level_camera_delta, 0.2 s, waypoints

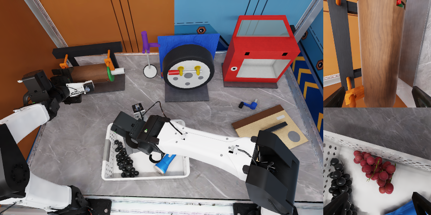R -95 625 238, -18 91 37, 95 6 31, 98. L -389 577 477, 9 48 87, 5 87 -49, 98. Camera 720, -5 86 50, 100 6 0

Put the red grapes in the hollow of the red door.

R502501499499499499501 L500500500500500500501
